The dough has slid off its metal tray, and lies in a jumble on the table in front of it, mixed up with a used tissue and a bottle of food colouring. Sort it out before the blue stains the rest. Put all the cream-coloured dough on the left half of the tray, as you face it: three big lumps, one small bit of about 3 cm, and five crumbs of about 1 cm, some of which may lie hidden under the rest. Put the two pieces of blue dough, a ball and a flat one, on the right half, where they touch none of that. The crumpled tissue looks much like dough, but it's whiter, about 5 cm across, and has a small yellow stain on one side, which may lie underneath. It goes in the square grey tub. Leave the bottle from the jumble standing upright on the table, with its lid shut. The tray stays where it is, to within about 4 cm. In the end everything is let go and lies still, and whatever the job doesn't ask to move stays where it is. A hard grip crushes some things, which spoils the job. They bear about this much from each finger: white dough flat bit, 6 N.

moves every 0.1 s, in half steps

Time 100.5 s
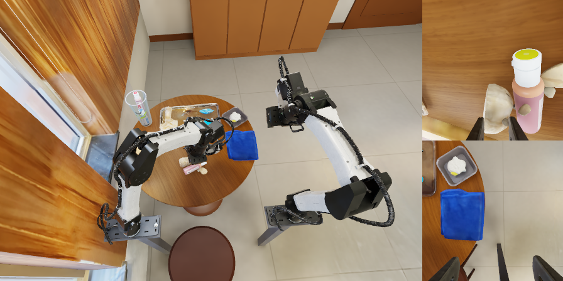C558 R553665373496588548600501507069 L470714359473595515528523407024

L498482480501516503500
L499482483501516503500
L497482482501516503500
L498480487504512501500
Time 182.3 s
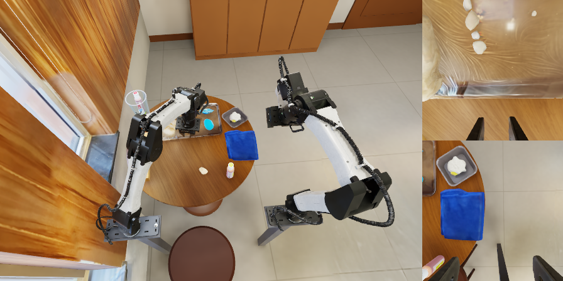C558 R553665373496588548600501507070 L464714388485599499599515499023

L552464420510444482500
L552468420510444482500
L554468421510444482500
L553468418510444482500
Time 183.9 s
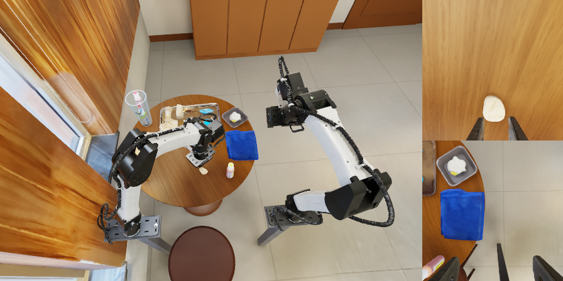C558 R553665373496588548600501507070 L480716353496600499573504568023

L517490480504492489500
L513492479503492490500
L513490477501492490500
L515488479501494490500
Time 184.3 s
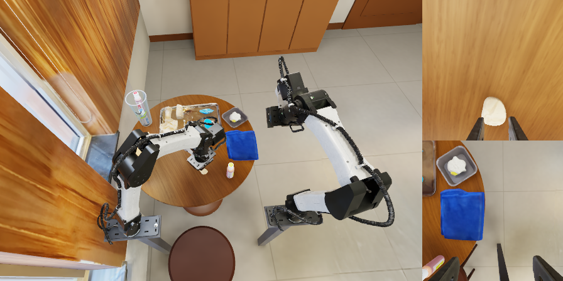C558 R553665373496588548600501507070 L481719351496600500570503572023

L512482483501496490500
L509480484500498492500
L509478484500500492500
L507476483500502492500
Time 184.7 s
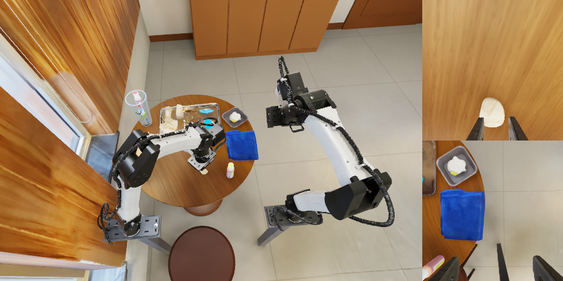C558 R553665373496588548600501507070 L482720351497600500568502573023

L507476483500504494500
L505476483500504494500
L506478487500502494500
L501486490
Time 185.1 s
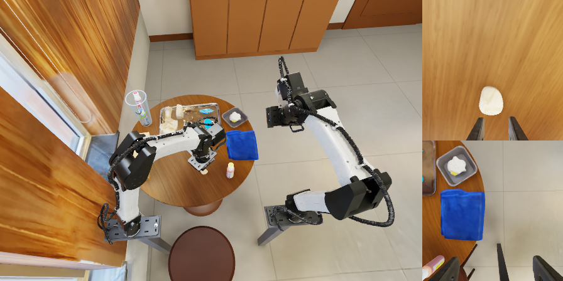C558 R553665373496588548600501507070 L483717350501600502569498573023

L496498492
L495504494
L495504494
L497500497
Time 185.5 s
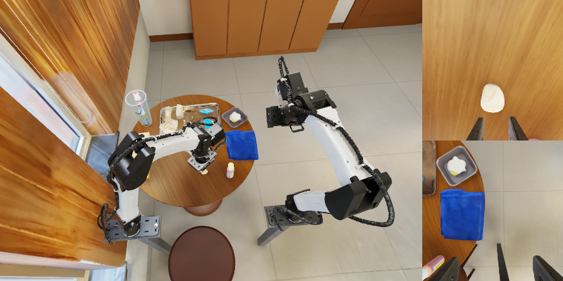C558 R553665373496588548600501507070 L483716350501600501569499573023

L497500497
hold
hold
hold
hold
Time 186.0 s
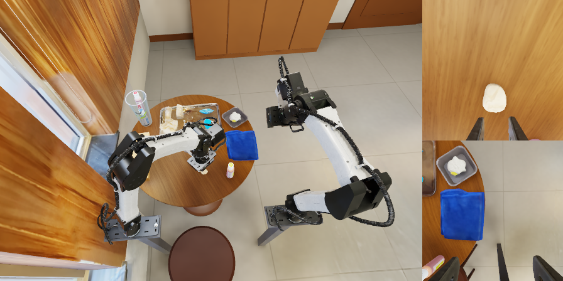C558 R553665373496588548600501507070 L483716349501600500569499573023

hold
hold
L500506500500502500516
L500512500500502500516
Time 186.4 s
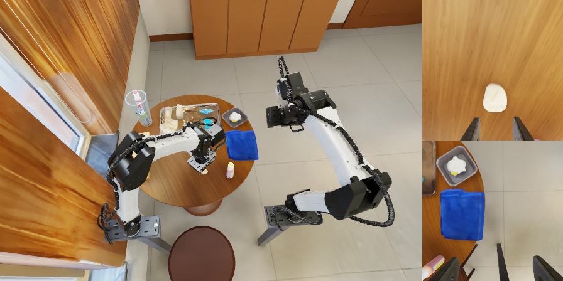C558 R553665373496588548600501507070 L482717349500600500569500573035

L500518500500504500509
L500522500
L505524504
L508526507503506497500
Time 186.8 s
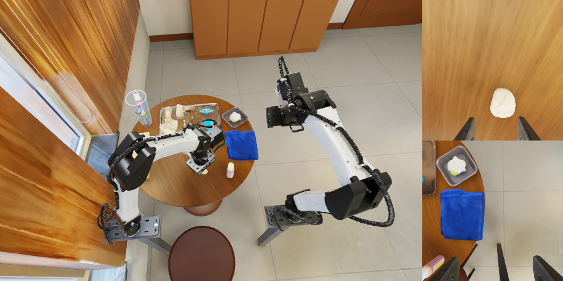C558 R553665373496588548600501507070 L481718348499600499569502573039

L510528507503506497500
L510530507503506497500
L510532507503508497500
L510530507503508497500
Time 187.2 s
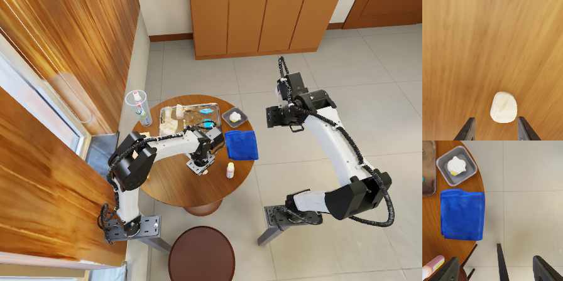C558 R553665373496588548600501507070 L481720348500600499569501573039

L510526509503508499500
L510522509503508499500
L510520509501506498500
L508520507501506498500
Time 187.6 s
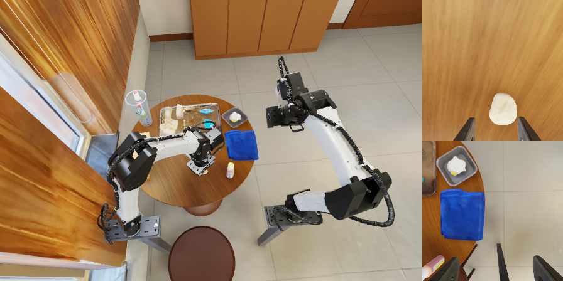C558 R553665373496588548600501507070 L481721348500600500569500572039

L508520507501506498500
L506520506
L503516503
L499510502
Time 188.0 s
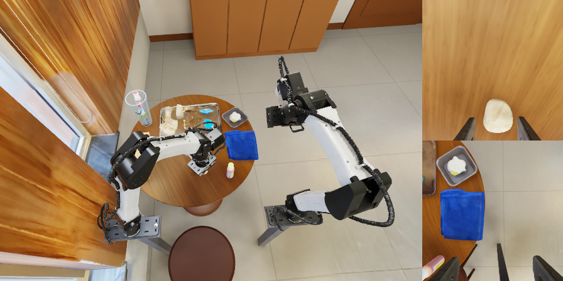C558 R553665373496588548600501507070 L482723349501600500571499571039

hold
hold
hold
L498500499499500502486
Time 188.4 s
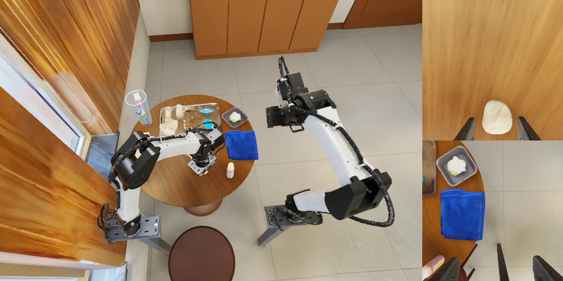C558 R553665373496588548600501507070 L482723349501600501571499570036

L498500499499500502486
L498500499499500502493
hold
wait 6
L497454503499504502500
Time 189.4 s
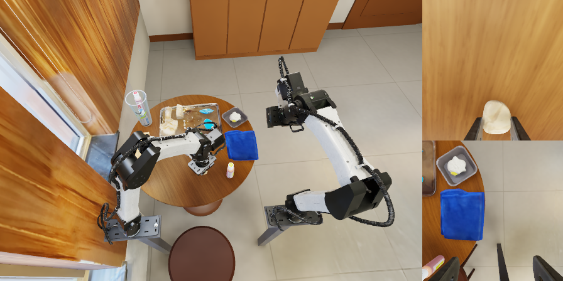C558 R553665373496588548600501507070 L482723349501600500571499570027

L493410508499510502500
L480408536499518502500
L467422559501526503500
L448442572499530504500
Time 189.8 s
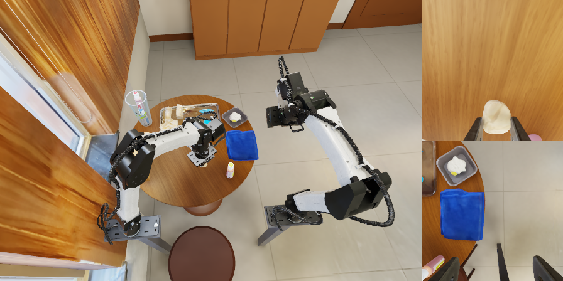C558 R553665373496588548600501507070 L481713355500600500577500564027

L443464576498534508500
L447482576497538510500
L450492574497540510500
L460492553500530508500
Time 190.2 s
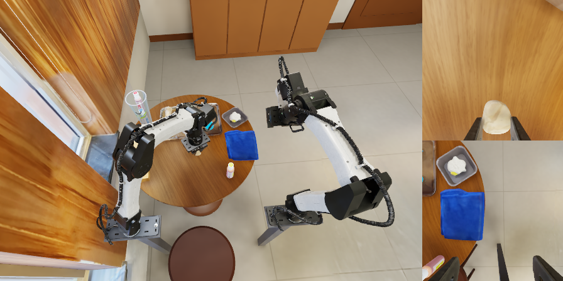C558 R553665373496588548600501507070 L475711367498600497586503552027

L461488559502530507500
L458484567504532508500
L452486586504534508500
L456488566504526508500
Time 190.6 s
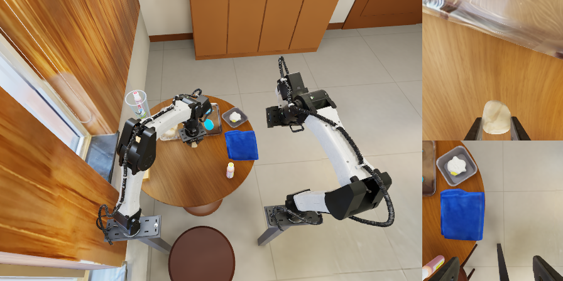C558 R553665373496588548600501507070 L471711377497600497592504540027

L453490563503528509500
L453488563501530509500
L452488581503534509500
L455488563503526509500
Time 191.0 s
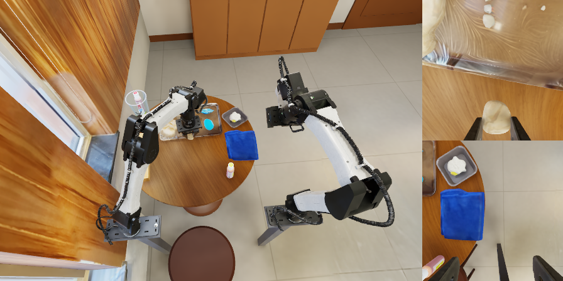C558 R553665373496588548600501507070 L466711388495600498596505527027

L455504551503524511500
L463512539501524511500
L468518542501524509500
L470518543502522507500
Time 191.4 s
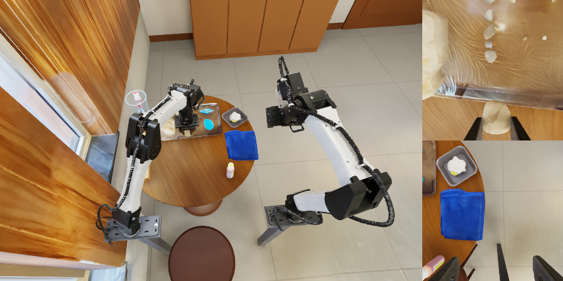C558 R553665373496588548600501507070 L463714393493600497598508515027

L467512540505518506500
L471502533506512506500
L480500525507508504500
L487502521507504504500
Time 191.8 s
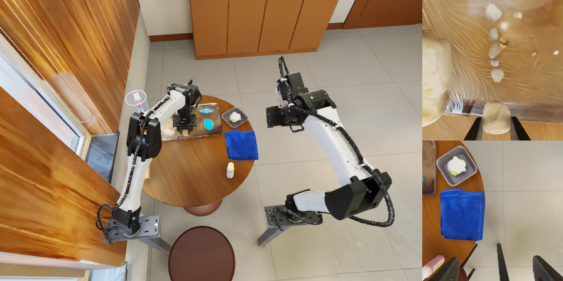C558 R553665373496588548600501507070 L460717395491600496599509509027

L490508520508502502500
L490512520508500502500
L489516522510498503500
L488520519508498502500
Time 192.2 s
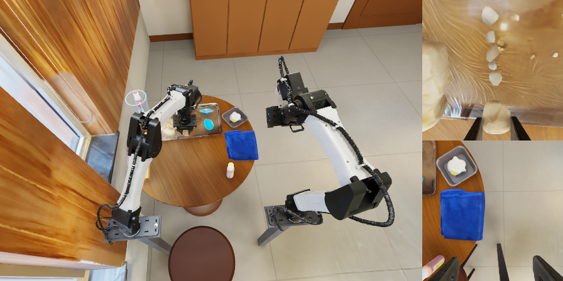C558 R553665373496588548600501507070 L460718395491600496599509508027

L488516517507498504500
L488510517508498502500
L488506517508498502500
L488504517508498502500
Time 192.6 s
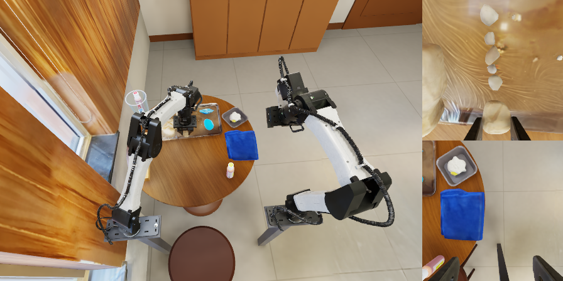C558 R553665373496588548600501507070 L460719395491600496599509508027

L488504517508498502500
L488504517508498502500
L489504515508498502500
L490500512506498502500
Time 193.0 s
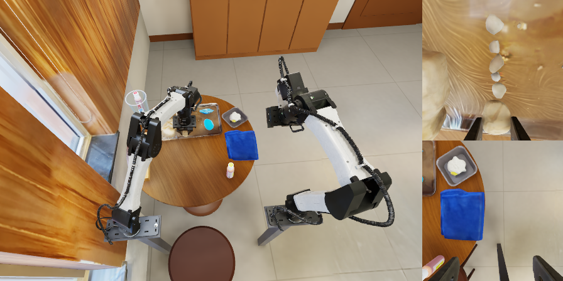C558 R553665373496588548600501507070 L459720397490600498599510509027

L495496509
L501492504
L501492503
L502492501
L502494501
L502494501
L502494501
L502494501
L502494501
L502494501
L502494501
L502494501
L502494501
L502494501
L502494501
L502494501
L502494501
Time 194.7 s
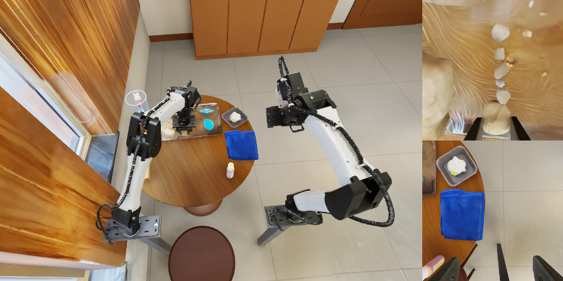C558 R553665373496588548600501507070 L459721397490599499599510509027

L502494501500500500510
L502494501500500500510
L501496498500500500506
L499500496
